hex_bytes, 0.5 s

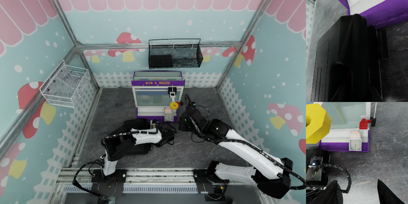R 173 629 359, -16 73 67, 98 16 6, 60. L -59 819 370, -48 67 57, 81 59 0, 32. Camera 881, 0 78 62, 100 1 0

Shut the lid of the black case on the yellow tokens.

8008008008008008005A17FB808803800800800A7F
